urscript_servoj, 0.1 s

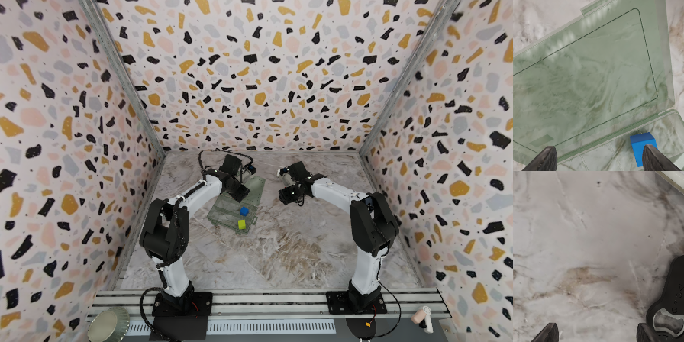R joints 25 111 79 -31 -5 -1, 410 -92 66, 37 28 -89, 48 -88 -7, 57. L joints -23 104 79 -35 5 25, 409 113 118, 43 -26 -86, -72 -68 -15, 64. Camera -129 50 868, 65 -1 -76, -1 -100 0
servoj([0.4411, 1.9407, 1.3758, -0.5464, -0.0873, -0.0127]) # right
rq_move(99) # right
servoj([-0.4101, 1.8181, 1.3828, -0.6188, 0.0823, 0.4304]) # left
rq_move(81) # left

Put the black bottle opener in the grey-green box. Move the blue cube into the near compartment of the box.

servoj([0.3773, 2.0551, 1.5734, -0.7088, -0.0040, 0.0818]) # right
rq_move(101) # right
servoj([-0.4449, 1.8247, 1.3644, -0.6934, 0.0235, 0.2559]) # left
rq_move(82) # left
